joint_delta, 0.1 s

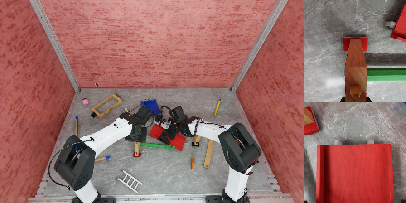R joints 32 109 66 -16 -18 -27, 353 -27 52, 25 51 -82, 90 -45 0, 93. L joints -36 97 72 -52 -7 -29, 295 114 100, 23 -3 -97, -11 -99 0, 16. Camera -101 51 885, 63 -2 -77, -1 -100 1

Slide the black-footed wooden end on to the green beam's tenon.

R501507502506500501501 L500500500500500500484
